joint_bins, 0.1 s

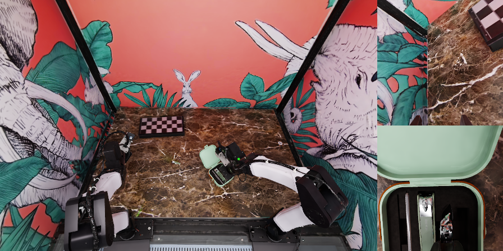R joints 35 86 45 -27 2 0, 262 -129 50, 30 18 -94, 55 -83 2, 10. L joints 9 70 24 21 -5 43, 352 397 139, 85 28 -44, -7 -77 -64, 34. Camera -121 55 880, 63 0 -78, 1 -100 1

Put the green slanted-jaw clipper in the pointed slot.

127 128 126 130 128 127 0 128 128 128 128 128 128 95
